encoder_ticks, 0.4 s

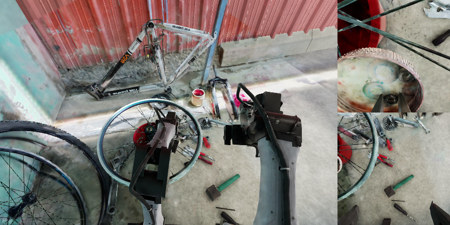R joints -14 78 99 -84 -6 -10, 279 -180 423, 48 0 -87, -3 -100 -1, 92. L joints -8 106 78 -57 -6 8, 357 99 183, 10 11 -99, -27 -95 -13, 17. Camera -64 49 924, 68 4 -73, 3 -100 -3
1886,2936,3180,1096,1978,1929,92,1956,3253,2934,1397,1978,2143,17

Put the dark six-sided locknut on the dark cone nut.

1886,2936,3180,1096,1978,1929,92,1958,3236,2925,1400,1980,2146,15
